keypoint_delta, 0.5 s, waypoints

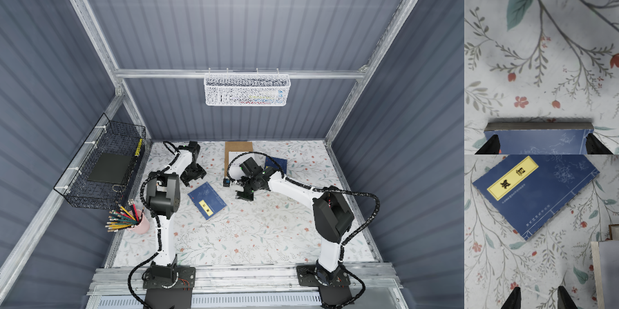R 22 807 414, -50 86 10, 9 -7 99, 29. L -199 866 519, -1 100 1, 78 0 63, 74. Camera 913, 0 78 63, 100 0 0

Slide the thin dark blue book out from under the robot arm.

R502499499500500505499500496 L499506500502502501495499496
